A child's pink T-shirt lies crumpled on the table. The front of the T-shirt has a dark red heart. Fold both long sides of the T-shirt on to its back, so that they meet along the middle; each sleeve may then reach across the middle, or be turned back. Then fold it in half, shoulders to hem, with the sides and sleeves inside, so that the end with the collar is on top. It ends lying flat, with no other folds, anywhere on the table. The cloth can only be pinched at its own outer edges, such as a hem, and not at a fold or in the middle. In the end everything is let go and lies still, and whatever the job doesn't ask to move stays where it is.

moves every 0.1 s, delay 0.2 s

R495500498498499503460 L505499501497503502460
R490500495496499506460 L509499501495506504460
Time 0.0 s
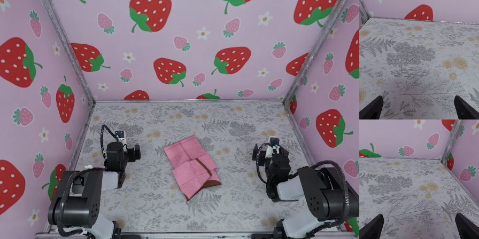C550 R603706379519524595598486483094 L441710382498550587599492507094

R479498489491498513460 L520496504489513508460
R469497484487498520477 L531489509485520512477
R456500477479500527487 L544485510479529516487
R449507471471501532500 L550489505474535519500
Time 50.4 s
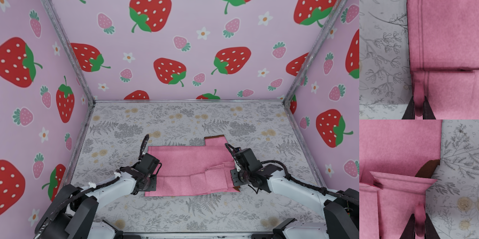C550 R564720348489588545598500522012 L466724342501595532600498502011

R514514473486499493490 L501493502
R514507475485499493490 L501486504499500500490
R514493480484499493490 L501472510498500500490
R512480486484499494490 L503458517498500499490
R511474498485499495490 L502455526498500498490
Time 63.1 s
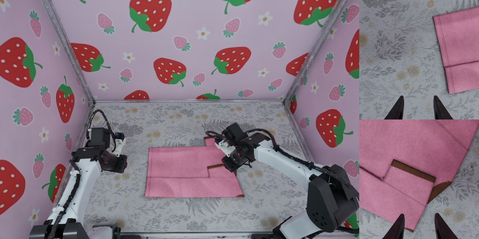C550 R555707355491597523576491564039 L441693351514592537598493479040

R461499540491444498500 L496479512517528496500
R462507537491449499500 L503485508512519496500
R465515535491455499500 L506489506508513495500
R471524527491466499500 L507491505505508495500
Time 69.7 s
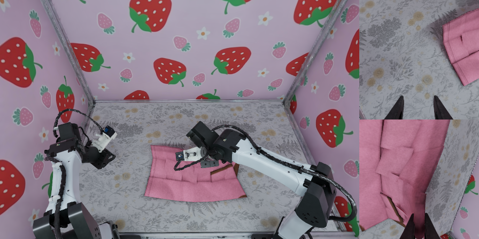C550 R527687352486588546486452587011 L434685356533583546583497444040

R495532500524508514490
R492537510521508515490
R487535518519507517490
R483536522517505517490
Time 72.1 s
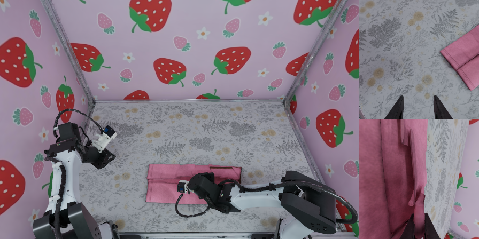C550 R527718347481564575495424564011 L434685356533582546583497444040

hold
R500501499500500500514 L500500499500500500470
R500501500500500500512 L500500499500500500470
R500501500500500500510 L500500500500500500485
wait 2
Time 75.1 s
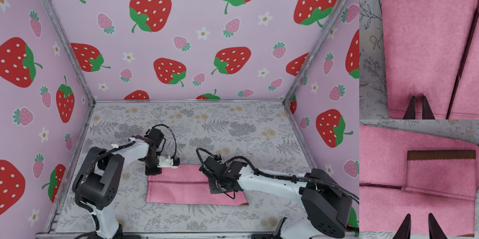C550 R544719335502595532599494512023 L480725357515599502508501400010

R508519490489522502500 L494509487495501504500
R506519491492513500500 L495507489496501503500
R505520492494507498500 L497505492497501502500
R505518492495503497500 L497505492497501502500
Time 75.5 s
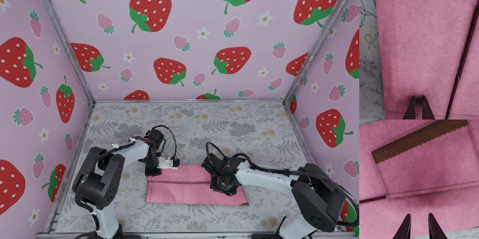C550 R546724334503598518597501475023 L480726356515599502507501400010

R505515493496501497500 L497505492497501502500
R506510494496500497500 L497505492497500502500
R506508494496500497500 L497504492497500502500
R506507494496500497500 L497504492497500501500
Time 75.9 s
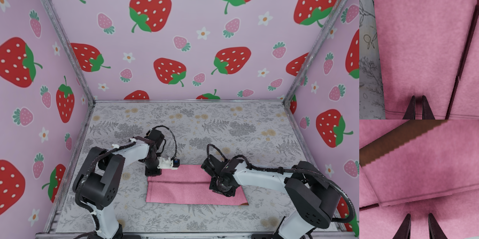C550 R546728334503599517596502471023 L480726356514599502506501400010

R506507493496500496500 L497504492496500501500
R506507493496500496500 L497504492496500501500
R506507493496500496500 L497504492496500501500
R506506494496500496500 L497504492496500501500
R506506494497500497500 L497504492496500501500
R505506494497500497500 L497504492496500501500
R506506497497498497500 L496504491496498501500
R507505500497496497500 L496504490496496501500
R507505507497492497500 L495503487496492501500
R508504514497488496500 L494503483496488501500
R509503525498483496500 L494502477496482501500
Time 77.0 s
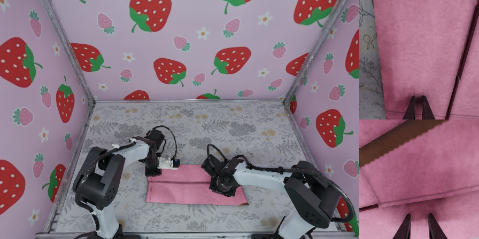C550 R546728334502599516596502472023 L480726356514599503507502400010

R510502536501479495500 L493502472495478501500
R510501547505475495500 L494502465493475501500
R509500552507472495500 L496502461492473501500
R505499552507470496500 L498502460492471501500
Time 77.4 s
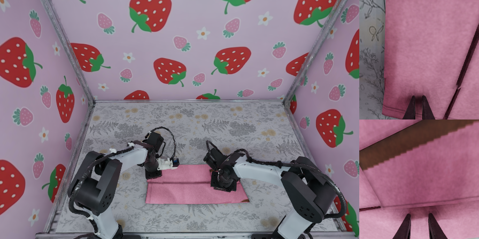C550 R547728337499600508599502485023 L479726354514599508522505402010

R502498551507469497500 L501503460493470501500
R498498549507468498500 L504503462493469500500
R496498547506468499500 L506503463493469500500
R492498545505468499500 L509502463493468499500
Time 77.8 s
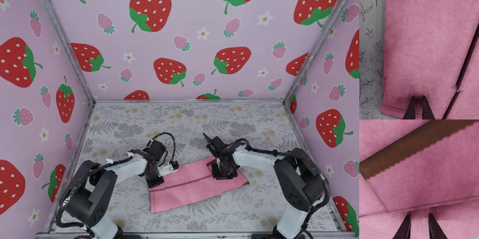C550 R548728349498600509599501510023 L479726346512599511544504411010

R490498544505468500500 L511502463493468498500
R487498542504468500500 L515502464493468498500
R486498540504469501500 L517502466494468498500
R484499538504469501500 L519501468494467498500
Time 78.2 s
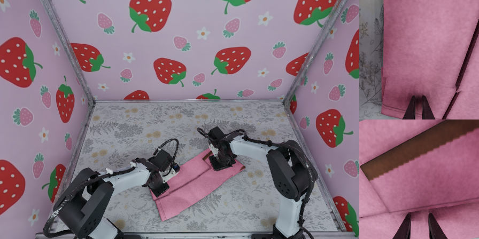C550 R547728360496599510593500537023 L482726338509599513566504425010

R483499535503469502500 L521501468494467497500
R481499532503469503500 L523500471494467496500
R480500530504469503500 L525500473494467496500
R479500527504470505500 L528500477494468496500
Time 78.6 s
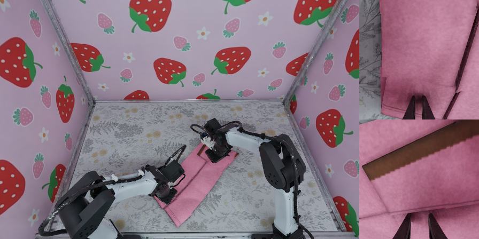C550 R544728371492599511580500561023 L488726330505599516584504446010

R478501525504470506500 L532500479495468496500
R475501523505470507500 L536499481495468495500
R473501521505470508500 L539499482496469495500
R472502518504472508500 L540498484496471494500
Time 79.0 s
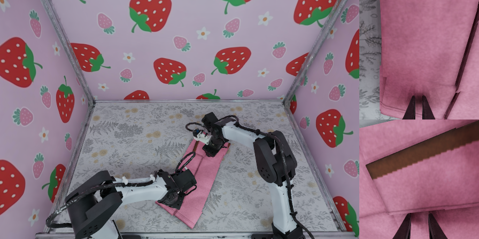C550 R539728379486598511561500579023 L495726324500599516595505470010

R472502514503476508500 L538498487496474493500
R475503510502479508500 L534498489497478493500
R481503505501485506500 L527497492497484493500
R482503503501487506500 L526497493498487493500
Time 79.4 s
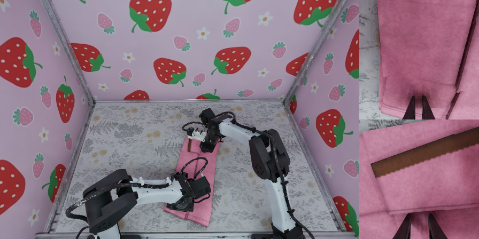C550 R533728385478597511541499591023 L503726320495599515600506493010

R483504502500489505500 L525497494498489493500
R482504502500490505500 L526497495498490493500
R482504502500490505500 L526497495498491493500
R484504501500491504500 L525497496498492493500
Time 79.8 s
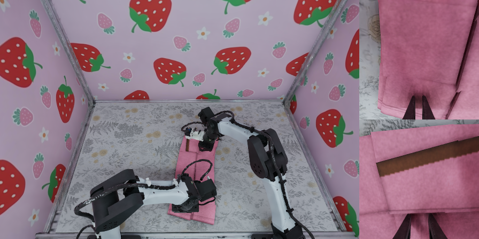C550 R531728386474596510532499595023 L506726318494599515600505504010

R485504501499492504500 L525497496498493493500
R484505501499492504500 L526497496498493493500
R485505500499492504500 L524497496499494493500
R487505499499494503500 L522497497499496493500
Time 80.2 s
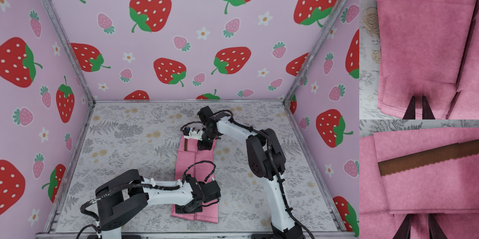C550 R529728387472596509527499596023 L509726317493599514599505511010

R489505498499495503500 L519497498498497493500
R489505498499496503500 L518497498498498493500
R489506498499496503500 L518497499498498493500
R500500500500500500500 L500500500500500500500
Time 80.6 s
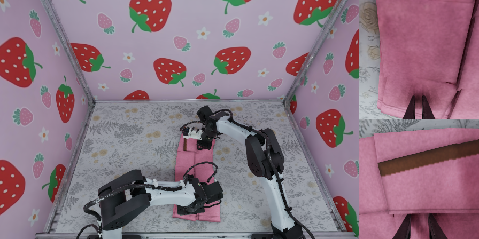C550 R528728388471595508525499597023 L510726316493599514599505513010

R500500500
hold
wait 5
R501494499500500500507 L500500499500500500520
R503488499500500500507 L500500499500500500520
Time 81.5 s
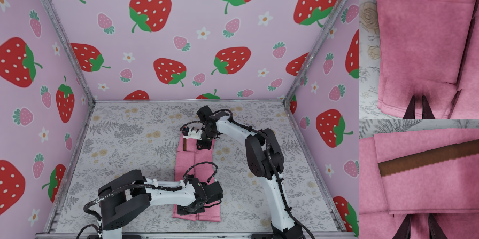C550 R528728388471595508524499597023 L510726316493599514599505514010

R507475500499499501505 L503493499500500499511
R511462501499498502500 L508487499500500496500
R518454509499494508500 L510472501499502496500
R526451518499491514500 L511458503499503495500
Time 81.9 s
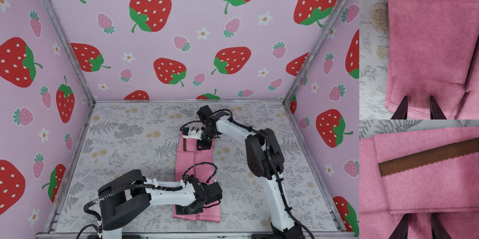C550 R528728388471595508524499597029 L508725316489598514599509513029

R538462529499487522500 L508448516498510494500
R543477536500483528500 L501444527498517494500
R538497531500480530500 L495454546497528493500
R531510523500479530500 L491466559497536493500
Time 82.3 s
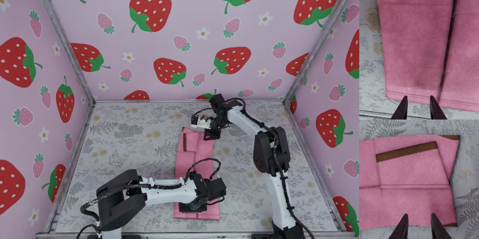C550 R537716398458590508519500598030 L512718317494599511600505507030

R516506509501482526500 L492477566498545491500
R505494504503485523500 L495482568500551489500
R494483496503489516500 L500486569504555488500
R491480495502492512500 L503489571508556486500
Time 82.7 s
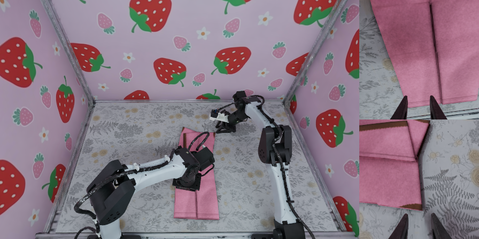C550 R552723410438578503507502600030 L509710335504600506598497479030

R493483492500495508500 L505488571512556485500
R495486493499497506500 L506485573516555484500
R495489493498498505500 L506484574521554484500
R496489493498498504500 L505483574524553484500
